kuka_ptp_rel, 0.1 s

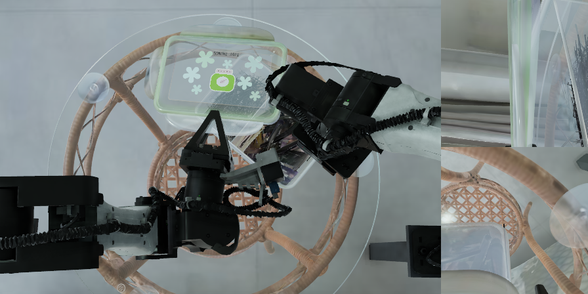R joints 58 99 60 -52 0 98, 151 -158 43, -1 -1 -100, -65 -76 1, 23. L joints -86 129 52 60 -78 64, 191 12 77, 99 -13 -6, -8 -15 -99, 10. Camera -8 -6 854, 20 1 -98, 2 -100 -1

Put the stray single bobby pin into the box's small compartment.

R: PTP_REL {A1 0.06, A2 0.13, A3 -0.25, A4 0.38, A5 0.00, A6 0.07}
R: GRIP(21.9)
L: GRIP(0.0)
